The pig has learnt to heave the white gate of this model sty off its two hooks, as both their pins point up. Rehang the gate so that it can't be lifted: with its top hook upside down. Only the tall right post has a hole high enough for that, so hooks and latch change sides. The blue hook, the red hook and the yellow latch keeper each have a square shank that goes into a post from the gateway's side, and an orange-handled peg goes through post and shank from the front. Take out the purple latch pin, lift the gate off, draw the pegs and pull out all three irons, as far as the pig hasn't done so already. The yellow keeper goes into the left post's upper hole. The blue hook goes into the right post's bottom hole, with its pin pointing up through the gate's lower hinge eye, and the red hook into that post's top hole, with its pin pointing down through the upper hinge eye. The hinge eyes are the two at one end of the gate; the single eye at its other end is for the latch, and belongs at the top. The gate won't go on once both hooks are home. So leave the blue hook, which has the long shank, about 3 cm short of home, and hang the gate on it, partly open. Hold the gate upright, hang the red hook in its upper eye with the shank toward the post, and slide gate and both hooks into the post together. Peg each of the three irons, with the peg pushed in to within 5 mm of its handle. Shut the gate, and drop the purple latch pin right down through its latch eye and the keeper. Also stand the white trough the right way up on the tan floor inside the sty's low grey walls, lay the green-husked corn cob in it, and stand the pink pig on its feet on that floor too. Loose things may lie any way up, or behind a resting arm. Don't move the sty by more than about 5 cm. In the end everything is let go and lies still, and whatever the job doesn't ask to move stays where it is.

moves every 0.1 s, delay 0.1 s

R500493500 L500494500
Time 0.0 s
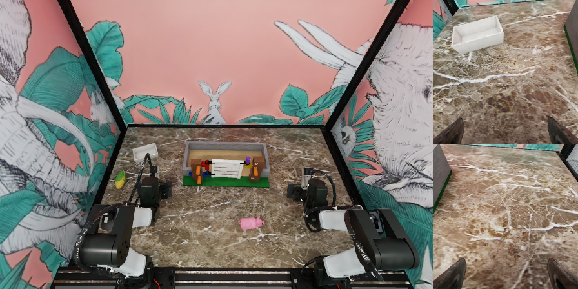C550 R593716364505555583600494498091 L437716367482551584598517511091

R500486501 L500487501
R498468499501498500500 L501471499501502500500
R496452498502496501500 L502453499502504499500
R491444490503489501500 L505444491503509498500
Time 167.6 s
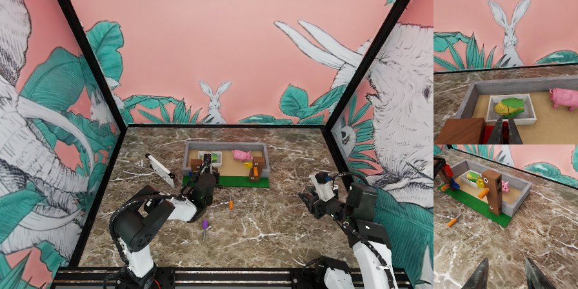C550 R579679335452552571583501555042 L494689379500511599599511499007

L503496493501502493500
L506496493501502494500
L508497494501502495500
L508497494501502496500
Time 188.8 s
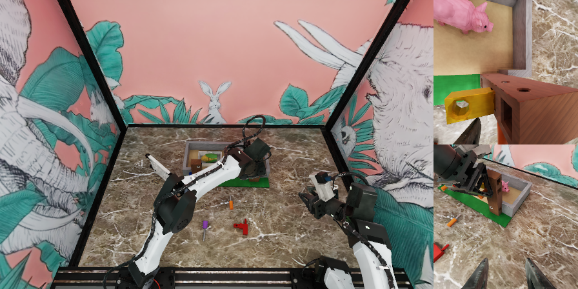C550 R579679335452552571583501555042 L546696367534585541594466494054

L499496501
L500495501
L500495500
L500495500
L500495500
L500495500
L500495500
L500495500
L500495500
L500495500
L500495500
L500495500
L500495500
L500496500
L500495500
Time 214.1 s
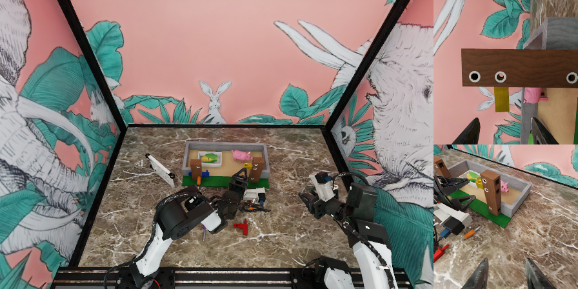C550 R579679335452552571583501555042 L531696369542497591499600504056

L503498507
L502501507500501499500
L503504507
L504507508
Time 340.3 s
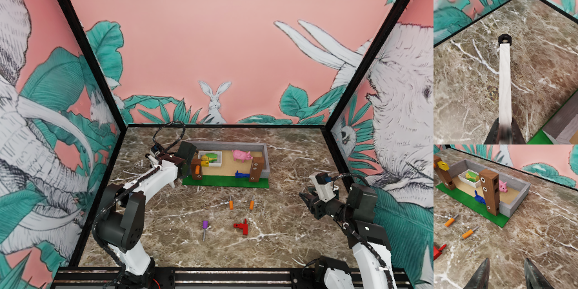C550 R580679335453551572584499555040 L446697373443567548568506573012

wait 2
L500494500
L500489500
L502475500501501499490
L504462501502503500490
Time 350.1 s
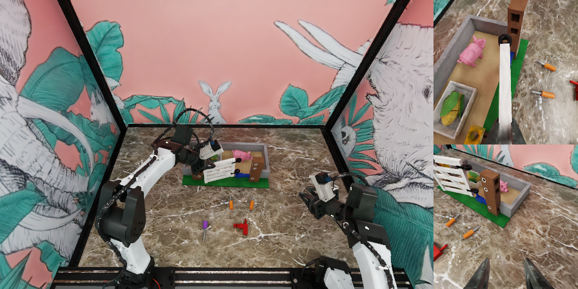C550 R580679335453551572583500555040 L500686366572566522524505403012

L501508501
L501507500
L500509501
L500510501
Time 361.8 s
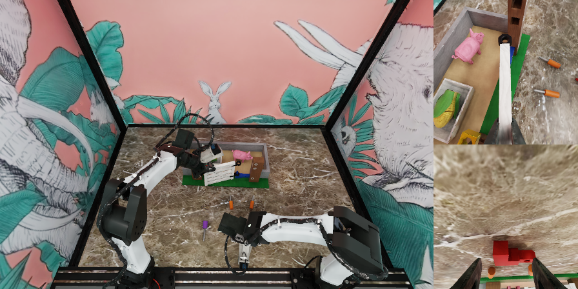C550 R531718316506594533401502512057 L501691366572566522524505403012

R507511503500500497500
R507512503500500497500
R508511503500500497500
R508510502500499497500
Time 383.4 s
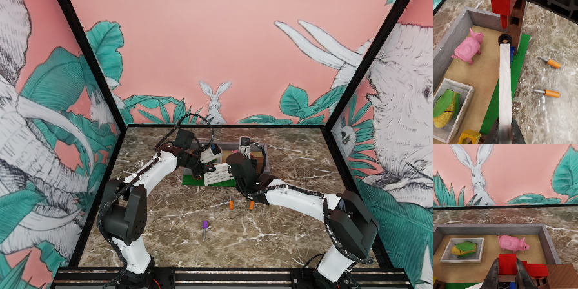C550 R524674376500534594600500499018 L501691366571566522524505403012

R500510499
R500510499
R500510499
R501510500
R501510500
R501510499
R500510499
R500510499
R501510499
R501510500
R501510499
R500510499
R500510499
R501510499
R501510500
R501510500
R500510499
R500510499
R500510499
R500510499
R500510499
R501510500
R501510500
R501510500
R500510499
R500510499
R500510499
R500510499
R501510500
R500509500
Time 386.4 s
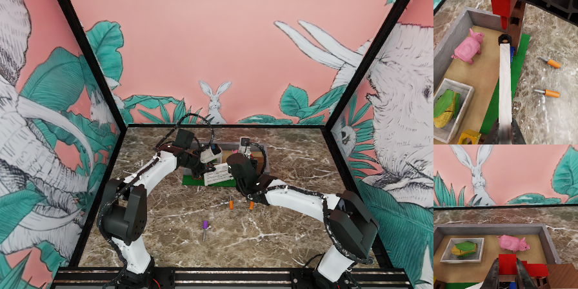C550 R524675376500534594600501499018 L501691366571566522524505403012

R500508500
R500508500
R500508500
R500508500
R500508499
R500508499
R500508500
R500508500
R500507500
R500507500
R500508500
R500508500
R499508500
R499508500
R499507499
R500508500
R500507500
R500508500
R500508500
R500507500
R500508500
R500508500
R500508500
R500508500
R499508499
R499507499
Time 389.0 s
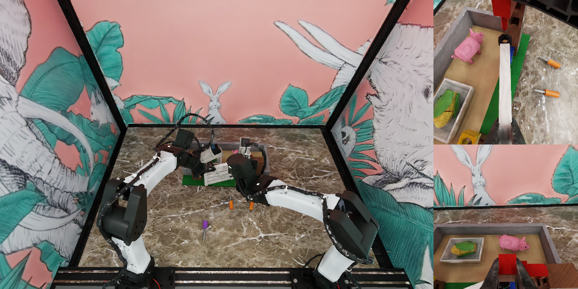C550 R525675376500534594600501499018 L501691366571566522524505403012

R499506500
R500505501
R500505501
R499505500
R499505500
R499505500
R500505501
R500505501
R499505500501500498490
R497506499502501498490
R498506499
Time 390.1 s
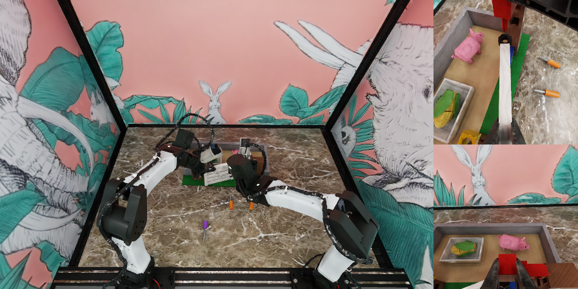C550 R525676376500534594600501500018 L501691366571566522524505403012

R499505499
R498506499
R499507499
R499507499
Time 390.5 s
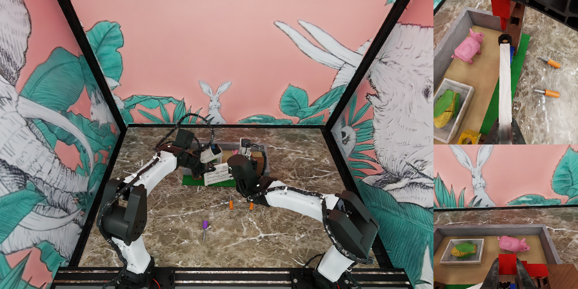C550 R525675376500532595600501499018 L501691366571566522524505403012

R499508499
R499508499
R499508499
R499508499
R499508499
R499507498
R499505499
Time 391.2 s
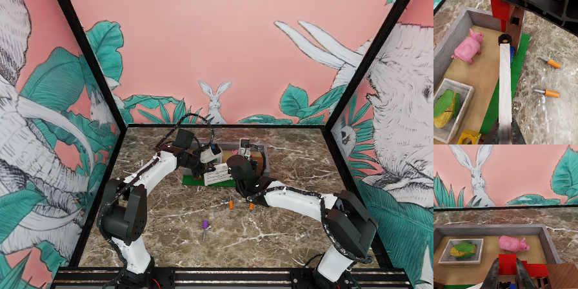C550 R524676376501533595600500499018 L501691366571566522524505403012

R500502499
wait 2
R500502500
R500504500
R500505500
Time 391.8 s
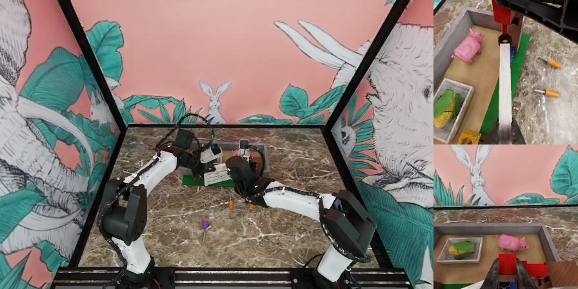C550 R524677376502532595600499498018 L501691366571566522524505403012

R500506500
R499507500
R499507500
R499507500
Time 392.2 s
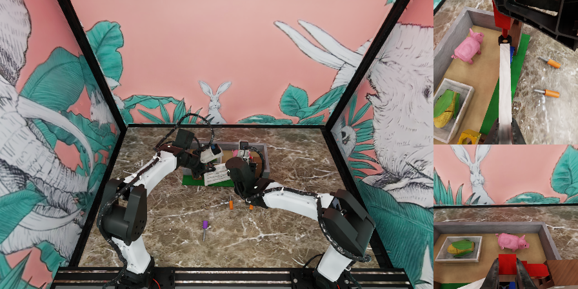C550 R524679376502533594600499498018 L501691366571566522524505403012

R500508500
R500509500
R501509500
R501510500
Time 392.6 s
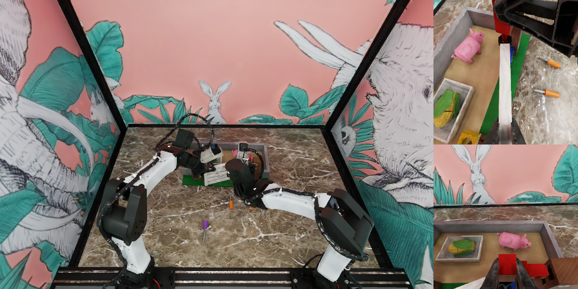C550 R524681375501532595600500499018 L501691366571566522524505403012

R501511500
R501509501
R501506501
R501503501
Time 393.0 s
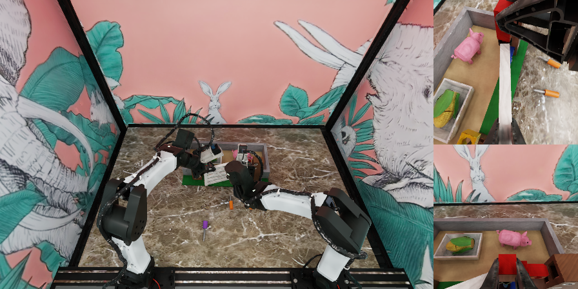C550 R524684375501533594600499499018 L501691366571567522524505403012

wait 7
R503501501 L502499500
R504501501499500499490 L504498500
R505501501 L505498500
R505501501 L506497501
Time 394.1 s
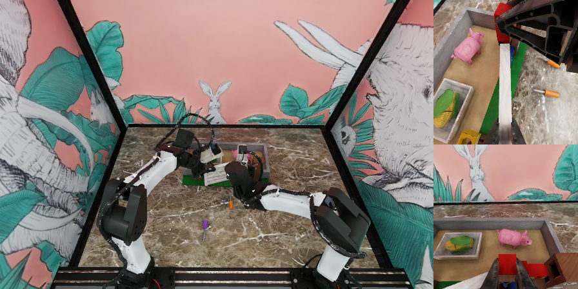C550 R524684375502533595600499499018 L501691366571567522524505403012

R505501501 L506497502
R504500501 L505497502
R504499501 L504497502
R503499501 L504497502
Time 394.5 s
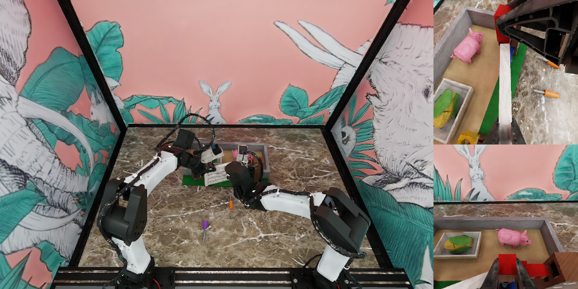C550 R524684375501533594600499499018 L501691366571567522525505403012

R503499501 L504497502
R503498500 L504497502
R503498500 L504497502
R503499500 L504497502
R503498500 L503498502
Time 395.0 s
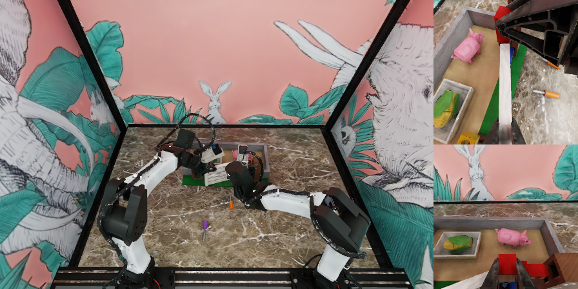C550 R524685376502533594600498499018 L501691366571567522525505403012

R502498500 L502498501
R501498499 L502498501
R501498499 L502498501
R501498499 L502498501
R501498499 L502498501
R501498499 L502498501
R501498499 L502498501
R501498499 L501498501
L501498501
L501498501
L501498501
hold
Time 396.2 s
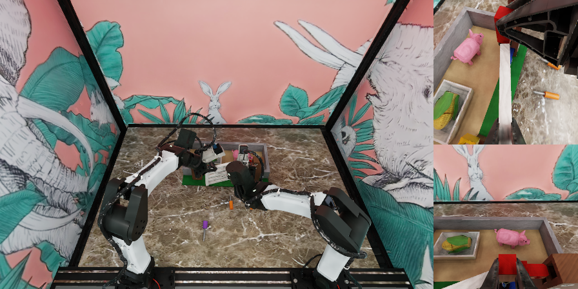C550 R525684376502533594600498499018 L502691366571567522525505403012

hold
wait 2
R500499500 L500499500
R501498500 L501499500
R501498500501500501490 L502499500
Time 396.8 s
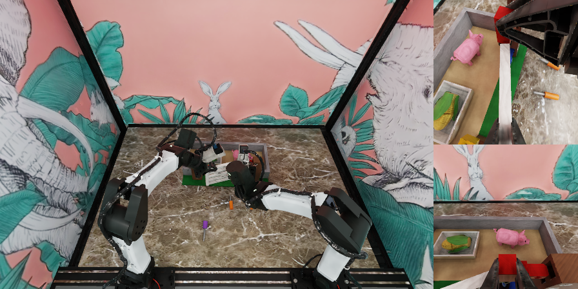C550 R525684376502534594600498499018 L502691366571567522525505403012

R502497500 L502499500
R502498501 L502499500
R501498501
R500498501
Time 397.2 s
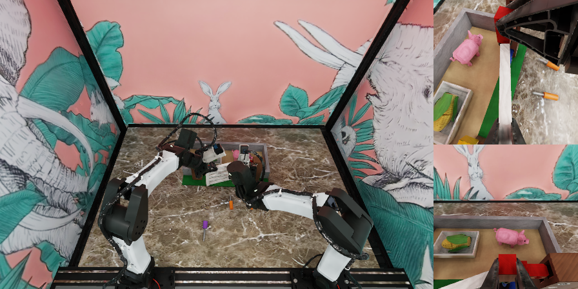C550 R526684375501534594600498499018 L503691366571567521525505403012

R500498501
R500498501
R500498501
R500498501
R500498501
R500498501
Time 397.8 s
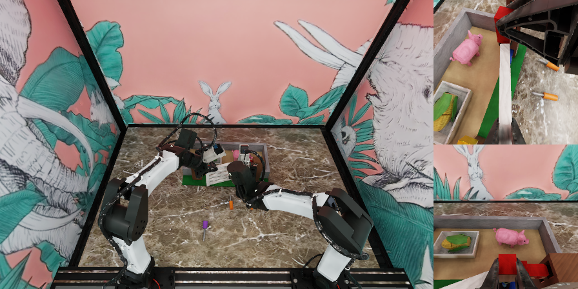C550 R526684375501534594600498499018 L503691366571567521525505403012

R500498501
hold
hold
hold
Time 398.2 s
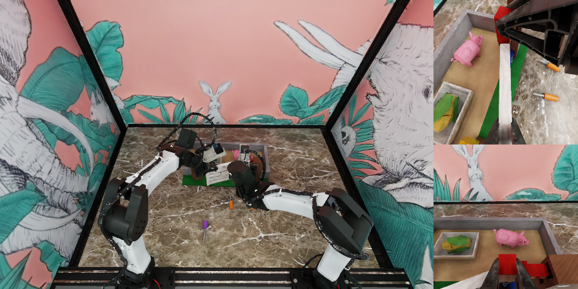C550 R526684376501533594600499499018 L503690366571566522525505403012

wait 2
R503500500 L502500499501501501490
R505500500 L505499499
R505500499 L506498499
R506500500499501500490 L508498499
R507500501 L508498500
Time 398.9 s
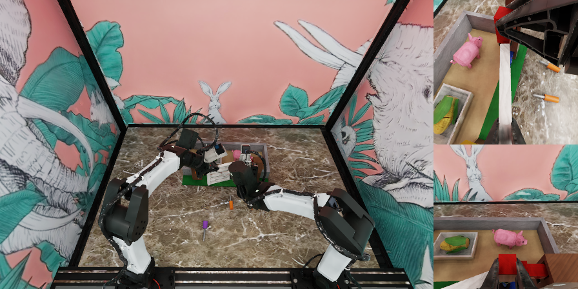C550 R527684375502533594600498498018 L504690366571567522524506403012

R506500501 L507499500
R507501500 L508499499
R507501500 L509499499
R505501500 L507499500
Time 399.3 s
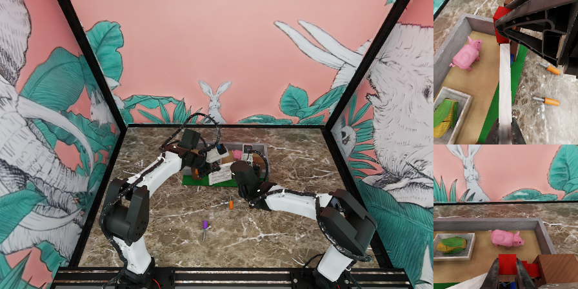C550 R529683376503533594600498497018 L506690366571566523525507403012

R506501500 L508499500
R507501500 L509500500
R506501500 L508500500
R507501500 L509500500
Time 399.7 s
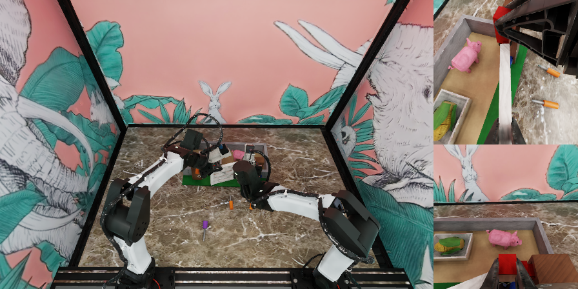C550 R531683375503533594600499497018 L508690366571567523525507403012

R507501500 L509500500
R506501500 L508500500
R504501500 L506500500
R503501500 L505500501
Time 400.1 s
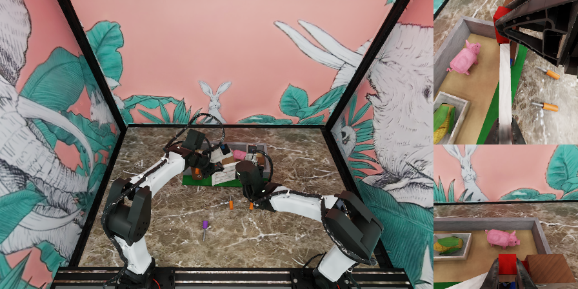C550 R532683375502533594600499498018 L509690366571567523525507403012

R503501500 L505500501
R503501500 L505500501
R503501500 L505500501
R503501500 L505500501
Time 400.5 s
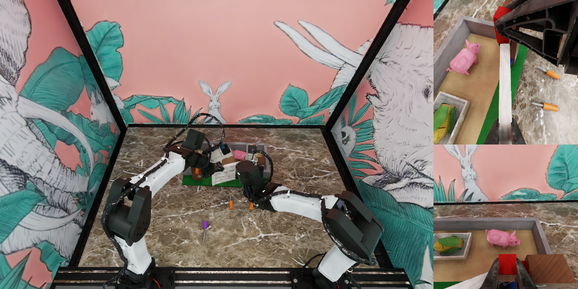C550 R532683375502533594600499499018 L509690366571567523525507403012

R503501500 L505500501
R503501500 L505500501
R503501500 L505501501
R503501500 L505501501
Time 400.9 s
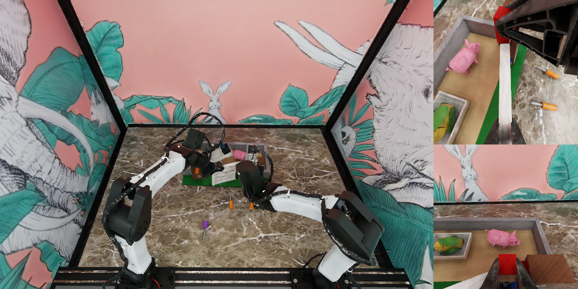C550 R532683375501533594600499499018 L509690366571567522525506403012

R503501500 L505501501
R503501500 L505501501
R503501500 L505501501
R503501500 L505501501
R503501500 L505501501
R502501500 L504501501
L504501500
L504501500
L504501500
L504501500
L504501500
L503501500
L504501500
L504501500
L504501500
R501501500500501499514 L503501500
R501501500500502499513 L502501500
R501501500500501499512
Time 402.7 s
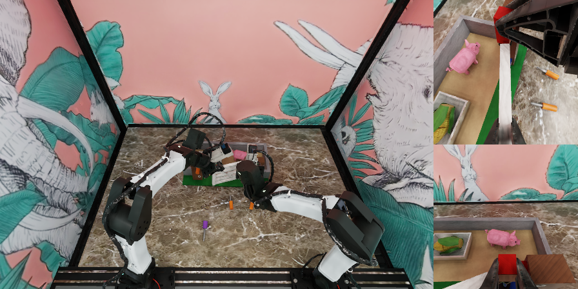C550 R533684375503534594600498497029 L510690366570567522525506403012

R498500500
R498500500
R498500500
R497499497
R497498494
R497496485
R496494477
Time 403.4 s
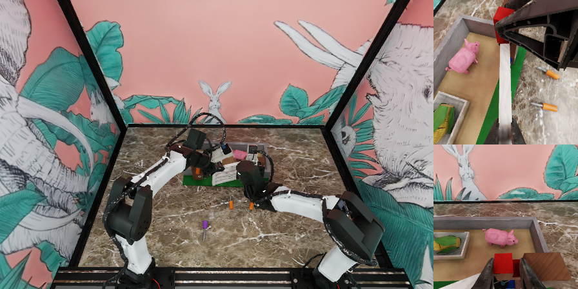C550 R533683374503534594600497497029 L510690366570567522525506403012

R498500469499502502500
R497507464498503502500
R497519462497504503500
R494529462496503504500
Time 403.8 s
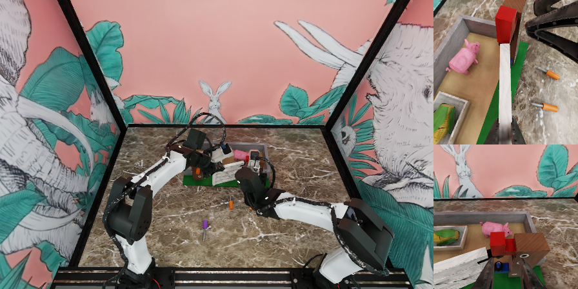C550 R535684364508535593600496493030 L510690366570567522525506403012

R494530467495503505500
R494531469495503506500
R494532469495504506500
R495537467495504505500
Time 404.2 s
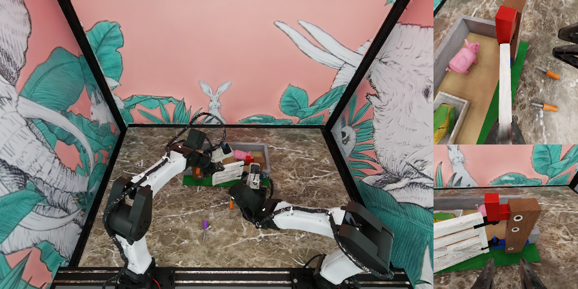C550 R535691355512538592599497488030 L510690366570567522525506403012

R496541466494504504500
R498545465493505503500
R499544466493505503500
R500542468494505502500
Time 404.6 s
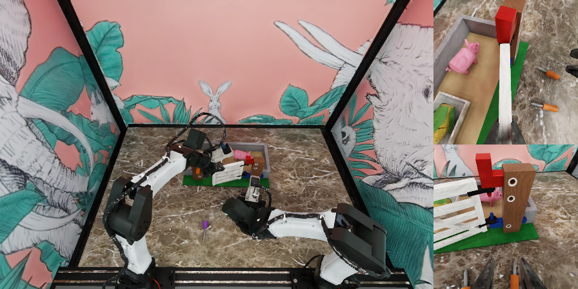C550 R535701345515542589599499484030 L510690366570567522525506403012

R501539471495505502500
R502535474495504502500
R501529479496503501500
R502526484496503501500
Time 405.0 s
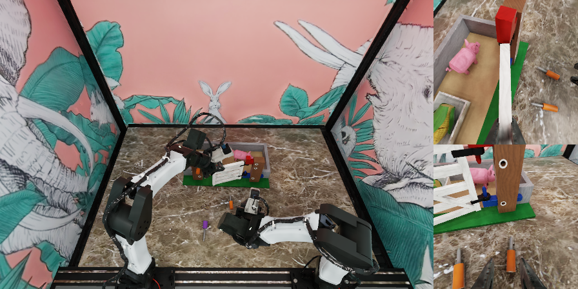C550 R535709338518545587598501479030 L510690366570567522525506403012

R502525487496502500500
R501524489496501500500
R500522490496500499500
R500523490496500499500
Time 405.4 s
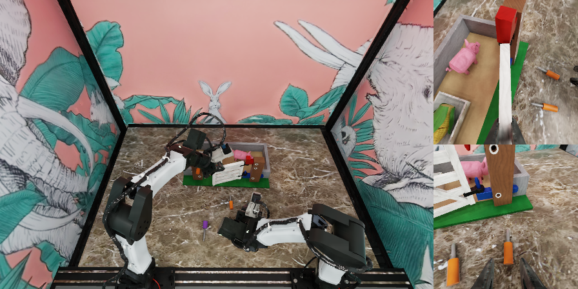C550 R536712337520546586597503476030 L510690366570567522525506403012

R499521490496499498500
R499520493496499498500
R500519495496499498500
R500519497496499498500
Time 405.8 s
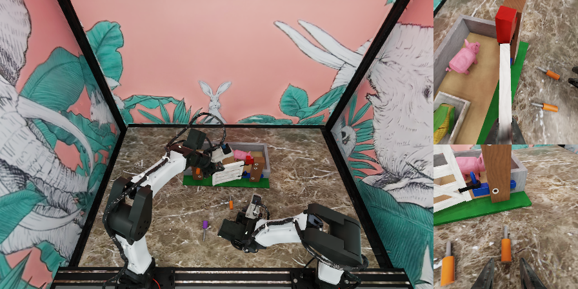C550 R537714336521546586597502475030 L510690366570567522525506403012

R499517497496498498500
R498516496496498499500
R498515496496498498500
R498514496496498498500
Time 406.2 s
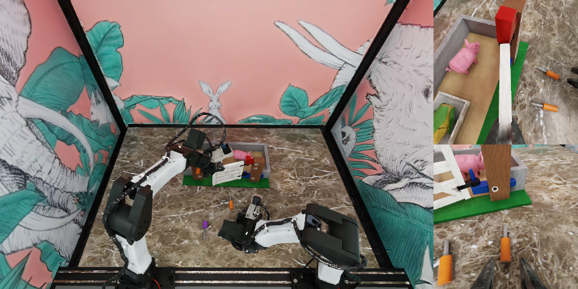C550 R537715336521546586597503475030 L510690366570567522525506403012

R499514495496498498500
R499514495496498498500
R499514495496498497500
R498513496496498498500
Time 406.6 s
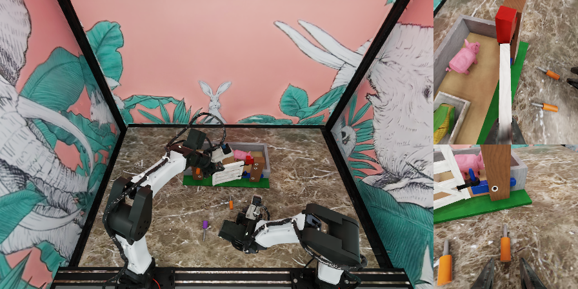C550 R537715336521546586597503475030 L510690366570567522525506403012

R498513496496498498500
R498513496496498498500
R499513495496499497500
R499513495496499497500
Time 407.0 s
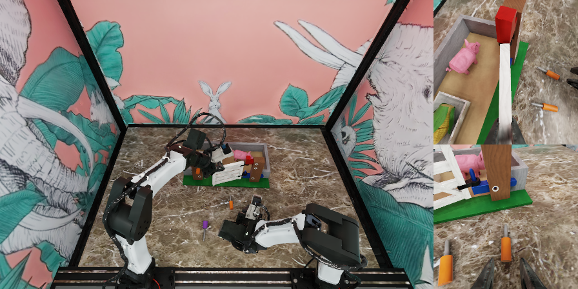C550 R537715336521546586597503475030 L510690366570567522525506403012

R499512496496499498500
R498509497496499499500
R497509496496499499500
R497509496496499500500
R497509496496499500500
R497509496496499500500
R497509496496499500500
R497509496496499500500
R497508497497499500500
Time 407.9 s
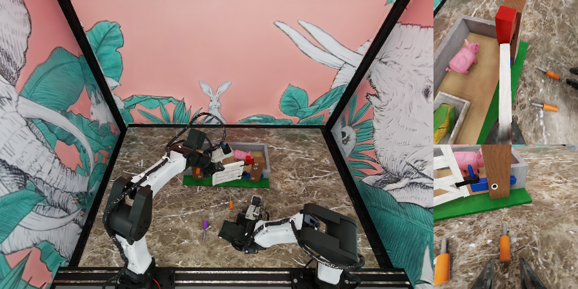C550 R537717336521547586597501475030 L510690366570567522525506403012

R498507498
R498503499
R498502499
R498501499
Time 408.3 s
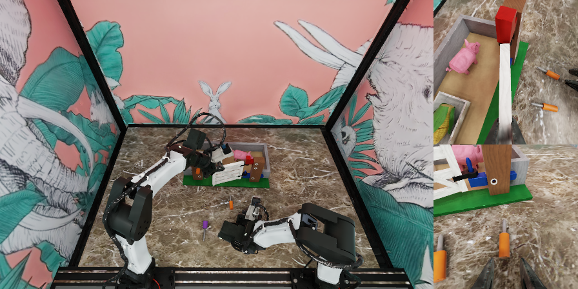C550 R537718336521548585597500475030 L510690366570567522525506403012

R498502500499499500525
R498503502499500500525
R499504504499500500513
R499505506
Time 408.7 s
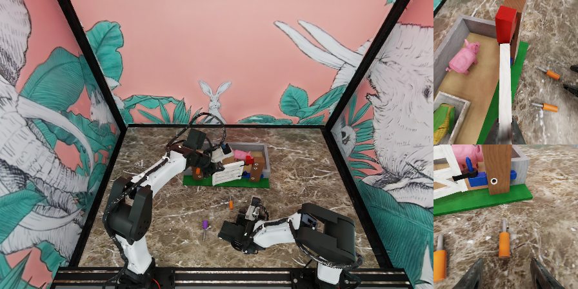C550 R537719336521548585597500475054 L510690366570567522525506403012

R498505506
R499505507
R499507507
R500506506
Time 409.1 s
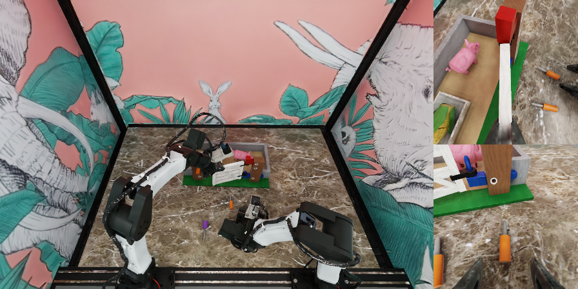C550 R537719338522549585597500475054 L510690366570567522525506403012

R501507506
R501507506
R501507506
R501507506
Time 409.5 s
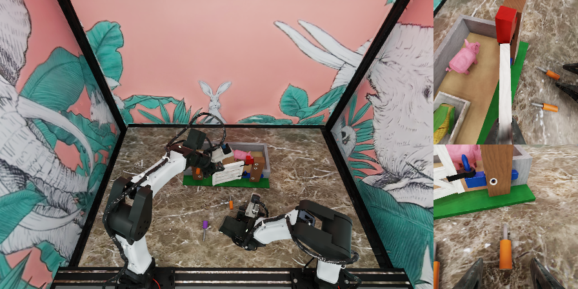C550 R538721340522549585597500475054 L510690366570567522525506403012

R500507507
R500507506
R500507506
R500507507
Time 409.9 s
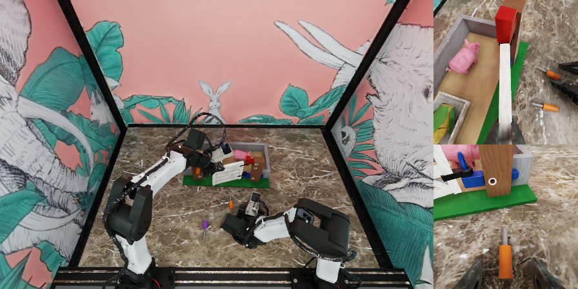C550 R539722342522549584597500475054 L510690366570567522525506403012

R500506506
R500505505
R499504504
R499504503
